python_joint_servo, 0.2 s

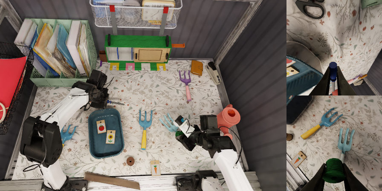R joints 0 55 36 -47 -23 -37, 209 -232 109, 34 40 -85, 70 -71 -6, 37. L joints -20 111 86 -47 4 -95, 407 142 90, 25 -18 -95, 93 -22 28, 16. Camera 12 -1 908, 46 -7 -89, -4 -100 5
right.servo_j([0.007, 0.966, 0.627, -0.826, -0.402, -0.649])
right.gripper.move(0.037)
left.servo_j([-0.343, 1.945, 1.496, -0.813, 0.065, -1.667])
left.gripper.move(0.016)

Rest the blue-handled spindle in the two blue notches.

right.servo_j([0.095, 0.921, 0.560, -0.571, -0.481, -0.465])
right.gripper.move(0.000)
left.servo_j([-0.362, 1.832, 1.395, -0.631, 0.124, -1.612])
left.gripper.move(0.000)
